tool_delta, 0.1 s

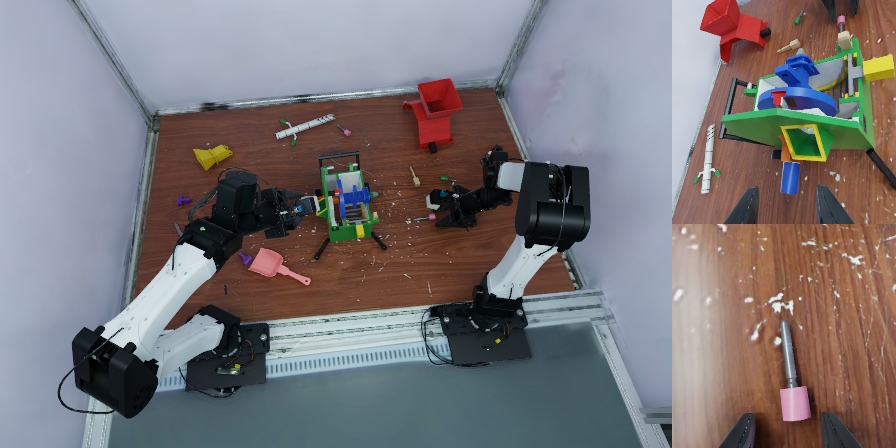R 261 921 496, -63 78 5, 0 -7 100, 37. L -95 732 426, 63 54 55, 22 56 -80, 32. Camera 936, -2 89 46, 100 2 0

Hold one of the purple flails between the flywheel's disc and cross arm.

R500500500500500500501 L500500500500500500500
